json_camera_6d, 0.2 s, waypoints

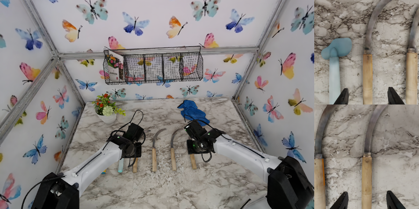R 194 228 789, 0 38 93, 100 -5 2, 49. L -124 240 779, 0 36 93, 100 -4 2, 49. Camera 831, -1 -68 -73
{"right": {"position": [0.194, 0.228, 0.789], "rotation": [-0.054, -0.924, 0.378, 0.999, -0.052, 0.016], "gripper": 0.049}, "left": {"position": [-0.124, 0.240, 0.779], "rotation": [-0.039, -0.931, 0.362, 0.999, -0.035, 0.016], "gripper": 0.049}}

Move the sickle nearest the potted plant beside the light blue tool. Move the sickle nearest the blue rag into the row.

{"right": {"position": [0.193, 0.224, 0.786], "rotation": [-0.048, -0.931, 0.361, 0.999, -0.044, 0.018], "gripper": 0.050}, "left": {"position": [-0.124, 0.236, 0.777], "rotation": [-0.044, -0.933, 0.358, 0.999, -0.039, 0.023], "gripper": 0.050}}
